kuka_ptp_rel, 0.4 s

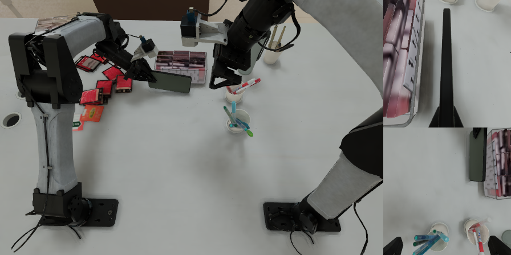R joints 33 109 121 -85 -15 -49, 316 -53 242, 9 36 -93, 99 -12 5, 93. L joints -4 144 122 -78 51 87, 441 145 57, -17 -77 -62, -98 5 20, 10. Camera -3 2 571, 44 0 -90, 2 -100 1

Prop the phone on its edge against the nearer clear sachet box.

R: PTP_REL {A1 0.00, A2 0.16, A3 0.00, A4 -0.08, A5 0.00, A6 0.00}
R: GRIP(94.6)
L: PTP_REL {A1 0.02, A2 -0.14, A3 -0.48, A4 0.48, A5 0.08, A6 -0.04}
L: GRIP(0.0)
